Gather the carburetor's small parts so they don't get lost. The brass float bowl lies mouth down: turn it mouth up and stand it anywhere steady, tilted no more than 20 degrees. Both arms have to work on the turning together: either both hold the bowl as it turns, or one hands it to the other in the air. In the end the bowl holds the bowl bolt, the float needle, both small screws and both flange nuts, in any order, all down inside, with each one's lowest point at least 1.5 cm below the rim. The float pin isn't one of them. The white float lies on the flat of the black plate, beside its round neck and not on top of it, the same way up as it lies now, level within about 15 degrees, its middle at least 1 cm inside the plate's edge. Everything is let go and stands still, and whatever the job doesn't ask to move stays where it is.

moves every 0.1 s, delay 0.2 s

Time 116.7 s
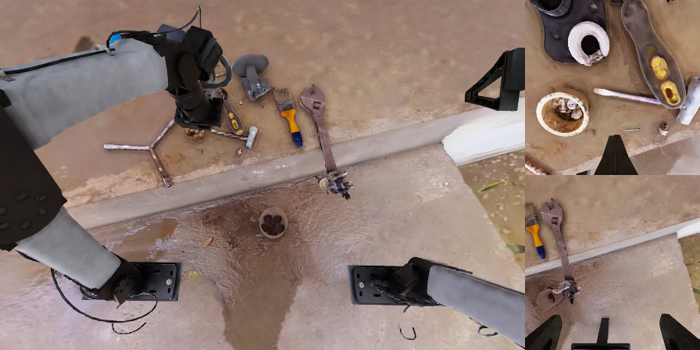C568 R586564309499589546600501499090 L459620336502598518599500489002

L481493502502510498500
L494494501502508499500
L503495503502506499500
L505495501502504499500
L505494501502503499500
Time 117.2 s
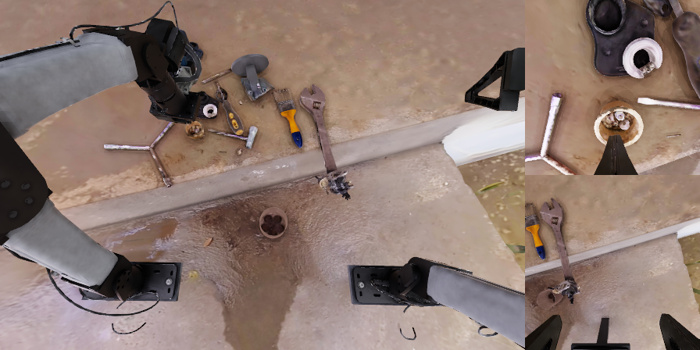C568 R586564309499589546600501499090 L450620340503598519598501482002

L504494502502503499500
L504494501502503499500
L505494501502503498500
L505495501502503498500
L505495501502503498500
L504495501502503498500
L504495500501503499500
L504495500501503499500
L504495500501503499500
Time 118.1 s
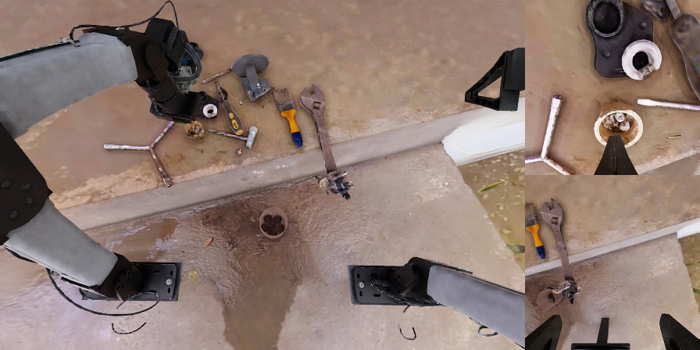C568 R586564309499589546600501499090 L450620340503598520598501482002

L504495500501503499500
L504495500501503499500
L499491503503500498500
L494487506505496498500
L508501501501499499500
L522516496497501500500
L520521495495502500500
L515523495494502501500
L503515498496500501500
L497510500497500500500
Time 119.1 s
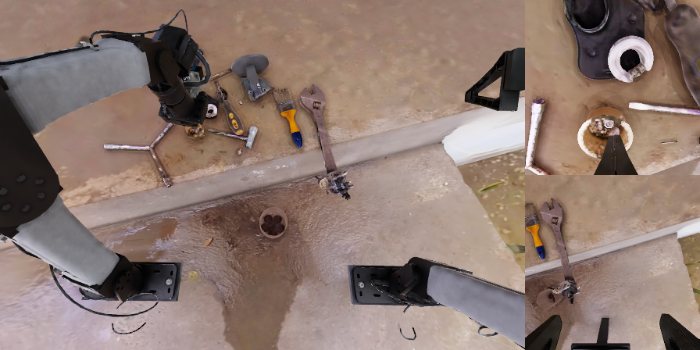C568 R586564309499589546600501499090 L454626339502599515598501481002

L498505501
L499503501
L499501501500500500514
L500501501500500500509
hold
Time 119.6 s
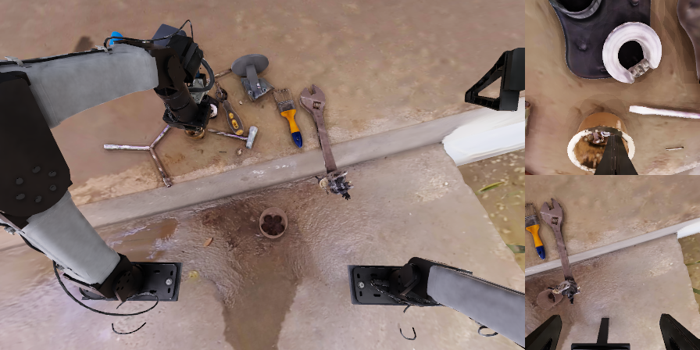C568 R586564309499589546600501499090 L454628338501599513598501481007

hold
hold
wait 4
L501477506505501498500
L503453511509501497500
L513444505509501496500
